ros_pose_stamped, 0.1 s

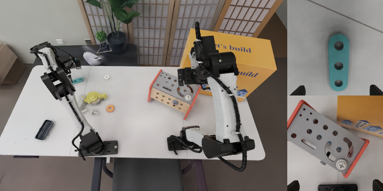R 197 -223 300, 42 -1 -91, -1 -100 1, 94. L 442 431 54, 4 -19 -98, -95 -31 2, 81. Camera -197 3 862, 51 -3 -86, -6 -100 -1
right_pose: {position: {x: 0.1970, y: -0.2231, z: 0.2996}, orientation: {x: 0.977, y: -0.007, z: 0.215, w: 0.005}}
right_gripper: {position: 0.0940}
left_pose: {position: {x: 0.4422, y: 0.4314, z: 0.0535}, orientation: {x: 0.805, y: -0.585, z: 0.075, w: 0.066}}
left_gripper: {position: 0.0813}

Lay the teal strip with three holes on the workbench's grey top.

left_pose: {position: {x: 0.4422, y: 0.4252, z: 0.0398}, orientation: {x: 0.805, y: -0.585, z: 0.076, w: 0.063}}
left_gripper: {position: 0.0807}
